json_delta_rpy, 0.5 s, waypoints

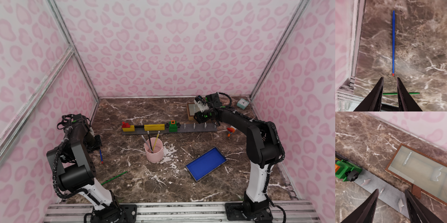R 489 -136 100, 52 31 -79, 50 -86 -1, 57. L 284 445 78, 5 4 -100, 38 -92 -2, 29. Camera -117 58 883, 63 0 -77, -1 -100 -1

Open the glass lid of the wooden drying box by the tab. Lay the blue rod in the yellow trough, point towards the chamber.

{"right": {"position": {"x": -8.9, "y": -57.9, "z": -6.0}, "rotation": {"roll": 4.0, "pitch": -6.4, "yaw": -29.3}, "grip": 0.62}, "left": {"position": {"x": -3.1, "y": -5.9, "z": -13.5}, "rotation": {"roll": -2.2, "pitch": 2.5, "yaw": 0.2}, "grip": 0.30}}
